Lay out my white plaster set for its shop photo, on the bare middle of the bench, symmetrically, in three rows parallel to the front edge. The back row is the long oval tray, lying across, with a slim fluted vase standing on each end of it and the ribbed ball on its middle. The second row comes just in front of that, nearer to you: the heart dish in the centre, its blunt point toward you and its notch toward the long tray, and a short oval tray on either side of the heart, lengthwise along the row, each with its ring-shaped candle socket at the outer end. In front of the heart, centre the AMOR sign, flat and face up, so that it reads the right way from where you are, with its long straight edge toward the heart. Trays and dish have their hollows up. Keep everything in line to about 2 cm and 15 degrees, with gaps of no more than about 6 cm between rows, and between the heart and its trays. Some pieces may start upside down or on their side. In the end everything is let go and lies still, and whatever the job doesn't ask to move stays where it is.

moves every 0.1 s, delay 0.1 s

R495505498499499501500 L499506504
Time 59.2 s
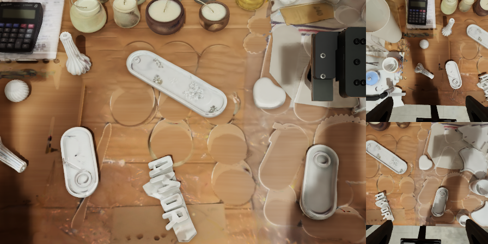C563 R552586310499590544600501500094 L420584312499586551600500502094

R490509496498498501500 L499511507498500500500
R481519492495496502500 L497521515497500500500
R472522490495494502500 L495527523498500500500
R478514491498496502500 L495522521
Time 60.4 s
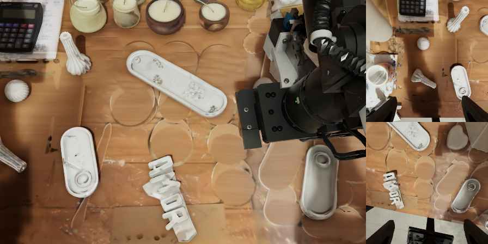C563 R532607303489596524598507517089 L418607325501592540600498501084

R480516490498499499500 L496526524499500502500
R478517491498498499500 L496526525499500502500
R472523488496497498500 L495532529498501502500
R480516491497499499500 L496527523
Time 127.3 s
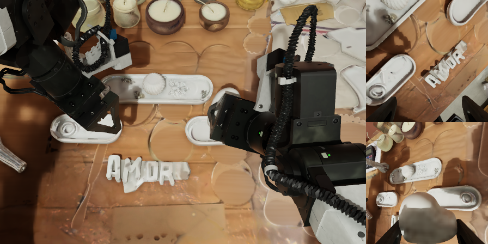C563 R520624317463568564587549498068 L469632320536593492572467439085

R462470481517493526490 L522466491487476483500
R462469480517491526490 L522465491486476484500
R464469480516491525490 L522464491486477484500
R465470480515490525490 L522463491485477484500
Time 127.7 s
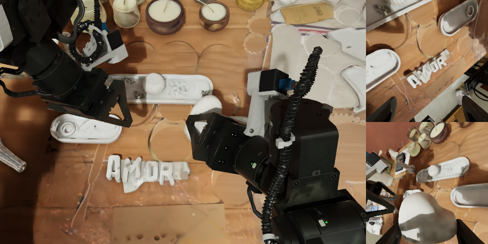C563 R510617310448548570575565511068 L474628318546588489580453463085

R471473484513491521490 L523463490484478484505
R476476487511492518490 L523463490484478484505
R484481493509494512490 L523463490483479484500
R488485496507495509490 L523462490482479484500
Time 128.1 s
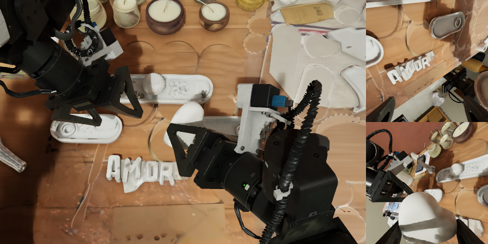C563 R503612305437532571562575521068 L478624316556582486581442489089

R492490498506496506490 L523463489481480484500
R493493498505496504490 L523463488480481485500
R493495498504496504490 L523463488480482485500
R493495498504496503490 L523463487479483485500
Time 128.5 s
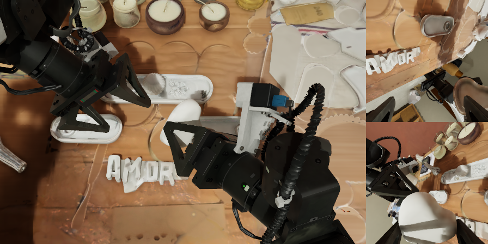C563 R502610305435529571560577523068 L483619314565574484576437517089

R494495499504497503490 L524463487479484485500
R496494500504498502490 L523464486479485485500
R497495500503499501490 L520468487484489487500
R499497501 L518470488486491488500
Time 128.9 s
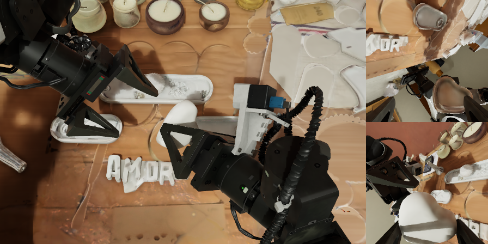C563 R501610304433525570557578527068 L487614313573566482566438542089

L517473488487493489500
L516475489487494489500
L515476489489495490500
R501502500 L515476489489495490505
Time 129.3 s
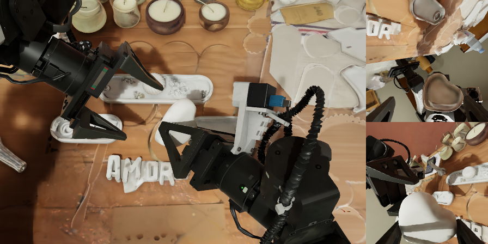C563 R501609304432524570557577528068 L490610311577560481559442556089

R501502500 L515477489489495490505
R501502500 L514477489490496490500
R501502500 L512479491494497491500
R501502500 L509481492497499491500
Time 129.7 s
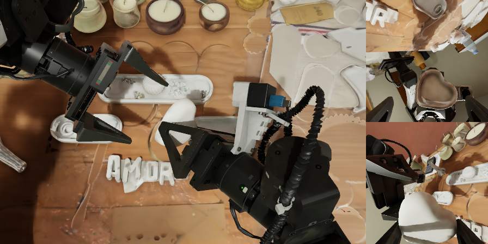C563 R501609304432524570557577528068 L492608310580556479554448566093

R501502500 L508483493500500492500
R501502500 L508484493501501492500
R501502500 L507484493501501493500
R501502500 L507484493502501493500
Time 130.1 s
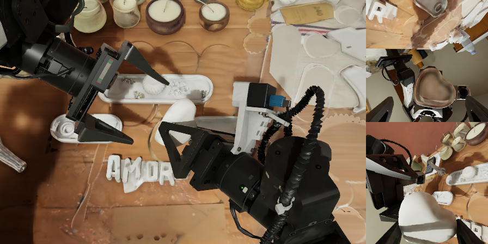C563 R501609304432524570557577528068 L492608310581555479552449568093

L506486494502501494500
L505491496501501495500
L503496499
hold
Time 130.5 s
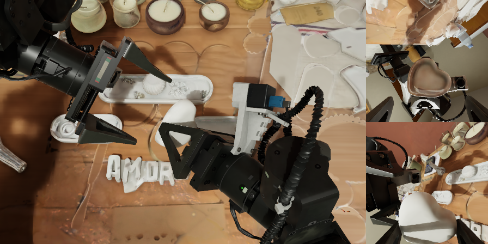C563 R501609304432525570557578528068 L494603308584550479550445567093

L500502501
L500503501
L500503501
L499503501
L499503501
L500503501
L500503501
L500503501
L500503501
L500503501
L499502501
L499503501
L500502501
L500502501
hold
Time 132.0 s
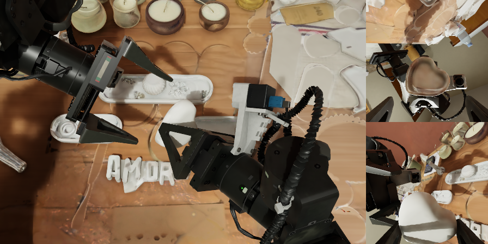C563 R501609304432525569557578528068 L494603308584549479549444567093

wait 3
L503503500
L507506499500501500500
L512509499
L515510498499500499500
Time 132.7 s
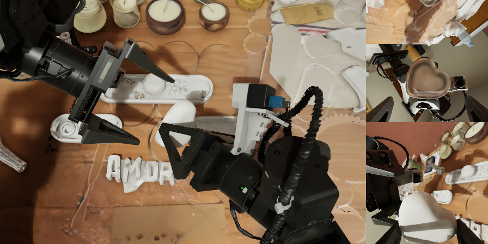C563 R501609304432525569557578528068 L495604308584549478550444566093

L513508500
L511505501
L510501502
L510500501
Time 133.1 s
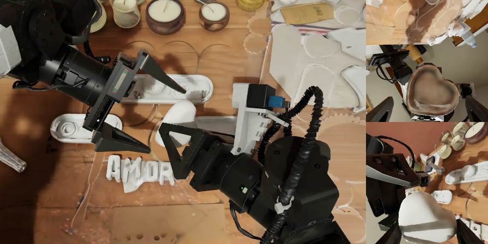C563 R501609304432525569557578528068 L499608307584549476551445567093

L509499500
L508498499
L508498499
L508498499
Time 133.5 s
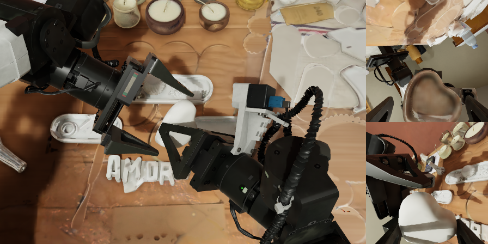C563 R501609304432525569557578527068 L501610306584549476551446567093

L505495500
L503494500
L501493501
L500493500
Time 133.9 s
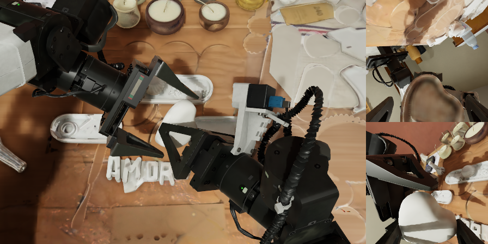C563 R501609304432525569557578527068 L503611306584549476551446567093

L500493499
L500493499
L500493499
L500493499
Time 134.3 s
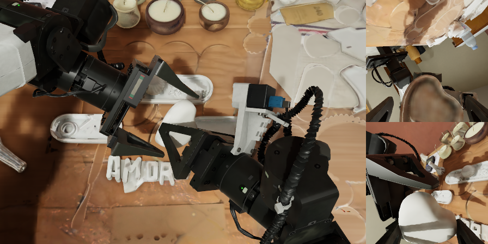C563 R501609304432525569557578527068 L503611306584548476550446568093

L500494499
L500497499
hold
hold
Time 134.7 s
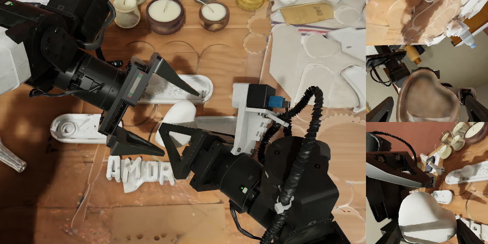C563 R501609304432525569557578527068 L503609306585548478549445567093

hold
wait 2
L500501500500501500463
L500501500500501500463
L500501500500501500480
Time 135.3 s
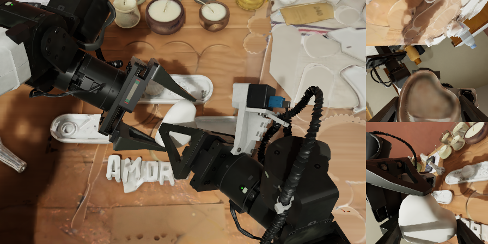C563 R501609304433525570557578528068 L503609306584549478549445567076

L500500500500501500483
L500500500500501500483
L500500501500501500483
R499500500500500500523
R500500501500500500523
